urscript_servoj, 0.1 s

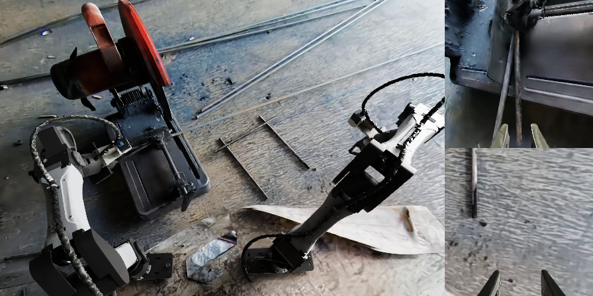R joints -52 120 109 -77 -26 -84, 308 -491 128, 36 24 -90, 53 -85 -2, 38. L joints 29 70 56 -48 25 86, 285 286 158, 57 -17 -80, -76 -49 -43, 22. Camera -101 -32 842, 52 -3 -86, -5 -100 0
servoj([-0.9152, 2.0985, 1.9053, -1.3523, -0.4470, -1.4608]) # right
rq_move(150) # right
servoj([0.5072, 1.2253, 0.9734, -0.8443, 0.4359, 1.4963]) # left
rq_move(194) # left

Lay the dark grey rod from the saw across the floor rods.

servoj([0.5419, 1.2465, 1.0020, -0.8775, 0.4749, 1.5366]) # left
rq_move(193) # left
